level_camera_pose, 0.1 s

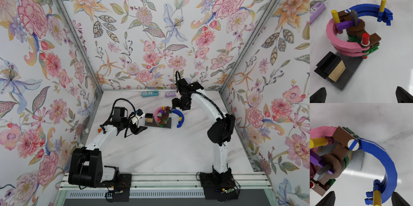R 161 712 529, -18 97 15, 98 17 8, 69. L -76 739 436, 77 53 36, 43 -1 -90, 86. Camera 892, 0 77 63, 100 0 0
R540678382482597515598517508069 L481685359577553536543499410086

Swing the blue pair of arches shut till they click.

R543678374467594494592533520072
